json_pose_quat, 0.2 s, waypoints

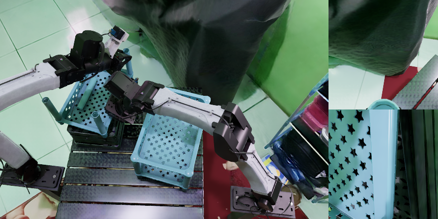R 203 135 139, 11 57 -82, -16 -80 -58, 12. L 380 105 233, 67 -54 -51, -63 -78 -1, 21. Camera -216 -87 984, 48 5 -88, 11 -99 0
{"right": {"position": [0.203, 0.135, 0.139], "rotation": [0.302, -0.949, 0.091, -0.026], "gripper": 0.012}, "left": {"position": [0.380, 0.105, 0.233], "rotation": [0.160, 0.818, -0.293, 0.468], "gripper": 0.021}}

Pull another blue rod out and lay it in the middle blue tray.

{"right": {"position": [0.204, 0.132, 0.138], "rotation": [0.294, -0.951, 0.093, -0.027], "gripper": 0.000}, "left": {"position": [0.389, 0.113, 0.228], "rotation": [0.210, 0.840, -0.265, 0.424], "gripper": 0.000}}
